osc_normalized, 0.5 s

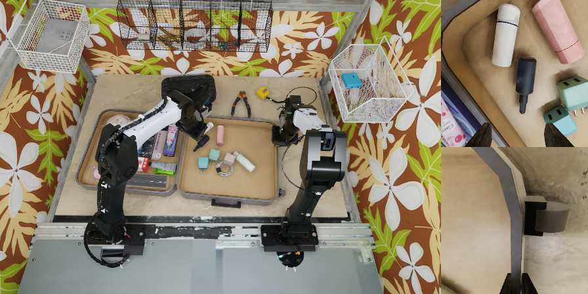R 354 -294 52, 7 15 -99, -8 -98 -15, 9. L 367 40 107, 15 -12 -98, -58 -82 1, 50. Camera -150 -43 958, 47 -2 -88, 0 -100 2

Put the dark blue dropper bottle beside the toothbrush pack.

[0.000, 0.000, 0.000, 0.000, 0.000, 0.000, 0.90, 0.006, -0.058, -0.022, 0.002, 0.001, -0.045, -0.10]
